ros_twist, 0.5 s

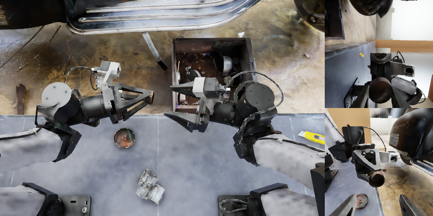R 239 -44 351, 23 97 -2, 97 -23 -2, 64. L 249 23 350, 23 -97 -1, 3 -1 100, 32. Camera 8 -16 884, 37 -1 -93, 0 -100 1

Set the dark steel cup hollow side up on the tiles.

right_twist: {linear: {x: 0.000, y: 0.000, z: 0.000}, angular: {x: 0.00, y: 0.00, z: 0.00}}
right_gripper: {position: 0.063}
left_twist: {linear: {x: -0.002, y: 0.000, z: 0.003}, angular: {x: 0.00, y: -0.01, z: -0.01}}
left_gripper: {position: 0.022}
